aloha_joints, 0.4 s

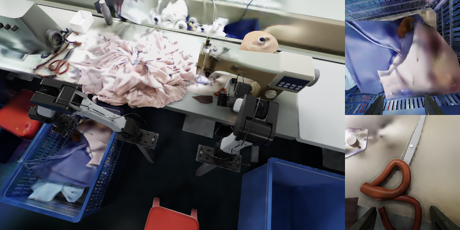R joints -3 88 29 7 -12 -9, 333 -196 17, 61 17 -78, 19 -98 -6, 73. L joints 96 127 72 -25 0 14, -43 621 -69, -2 18 -98, 99 -14 -4, 54. Camera -206 -34 833, 40 11 -91, 26 -97 0
[1.678, 2.210, 1.262, -0.438, 0.001, 0.253, 0.59, -0.058, 1.530, 0.499, 0.114, -0.202, -0.159, 0.79]

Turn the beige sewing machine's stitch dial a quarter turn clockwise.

[1.678, 2.210, 1.262, -0.438, 0.001, 0.253, 0.60, -0.073, 1.434, 0.445, 0.125, -0.220, -0.176, 0.80]
